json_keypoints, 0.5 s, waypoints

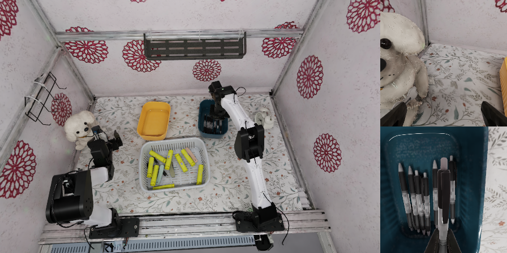R 505 -184 93, 19 -7 -98, -19 -98 4, 9. L 395 383 130, 91 27 -30, 29 -96 1, 92. Camera -113 1 951, 55 -3 -83, -4 -100 1
{"right": {"points": [482.3, -175.1, 210.6, 508.0, -169.4, 92.7, 502.5, -198.2, 93.7]}, "left": {"points": [285.5, 350.5, 166.4, 411.3, 329.6, 130.8, 378.8, 436.8, 129.2]}}

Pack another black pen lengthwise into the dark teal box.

{"right": {"points": [492.9, -181.0, 149.1, 516.9, -174.7, 31.3, 514.3, -194.5, 31.4]}, "left": {"points": [285.5, 350.6, 166.6, 411.4, 329.8, 130.9, 378.7, 437.0, 129.4]}}
